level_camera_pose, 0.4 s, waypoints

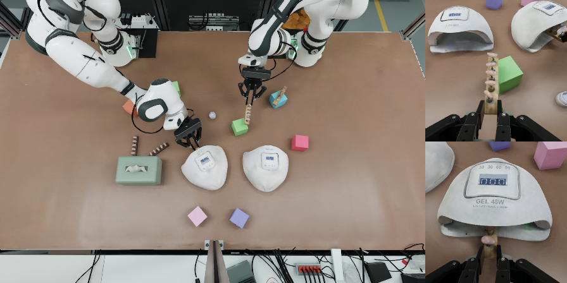R -83 1019 323, 34 80 -50, -82 0 -57, 22. L 177 961 530, -10 73 -67, -99 0 14, 22. Camera 1065, 0 95 32, 100 0 0
R479755331534580450418500443022 L544740382490573433401500514022

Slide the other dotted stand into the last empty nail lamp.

R484759324533581452418500442000 L554745367497574433400500504000
